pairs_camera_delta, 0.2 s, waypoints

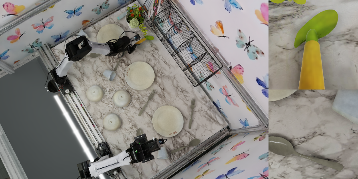R 66 318 1213, 23 14 96, 34 92 -22, 93. L 21 -325 1522, 69 -35 63, 51 86 -8, 24. Camera 1445, 0 -23 -97

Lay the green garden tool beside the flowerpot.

R: rotation rx=+0.0 ry=-0.1 rz=+0.0 | L: position x=-6 y=-11 z=+7 rotation rx=+1.3 ry=+0.1 rz=-1.7 grip=-7
